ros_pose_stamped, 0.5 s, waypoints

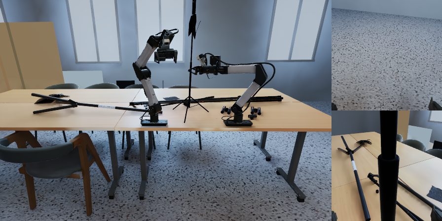R 186 20 380, 49 87 -6, 87 -49 0, 91. L -203 202 482, -89 -16 -43, -18 98 0, 91. Camera -1335 174 594, 94 3 -34, 3 -100 -1
right_pose: {position: {x: 0.1865, y: 0.0198, z: 0.3804}, orientation: {x: -0.630, y: -0.368, z: -0.591, w: 0.344}}
right_gripper: {position: 0.0909}
left_pose: {position: {x: -0.2026, y: 0.2023, z: 0.4825}, orientation: {x: 0.078, y: -0.841, z: 0.048, w: 0.533}}
left_gripper: {position: 0.0912}

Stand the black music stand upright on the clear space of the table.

right_pose: {position: {x: 0.1608, y: -0.0249, z: 0.3826}, orientation: {x: -0.626, y: -0.370, z: -0.594, w: 0.344}}
right_gripper: {position: 0.0918}
left_pose: {position: {x: -0.2026, y: 0.2023, z: 0.4824}, orientation: {x: 0.077, y: -0.841, z: 0.048, w: 0.533}}
left_gripper: {position: 0.0916}
